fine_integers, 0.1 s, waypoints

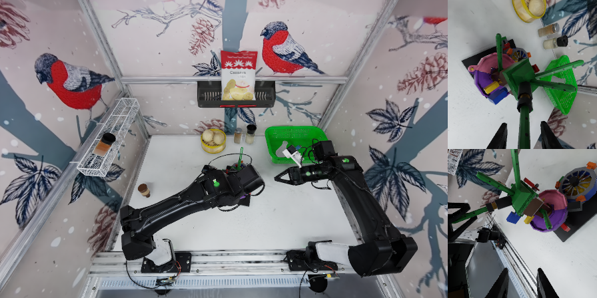R 242 -153 282, 15 82 -55, 48 -55 -69, 30. L 226 25 303, 69 -14 -71, 58 -48 66, 33. Camera -127 74 901, 65 -1 -76, -1 -100 1
24191,-15298,28240,-21400,-4590,-4534,2974,22554,2521,30301,22083,12184,7884,3280

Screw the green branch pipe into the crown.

24196,-15323,28210,-21454,-4566,-4515,2988,23231,1947,29912,21901,11851,7636,3286
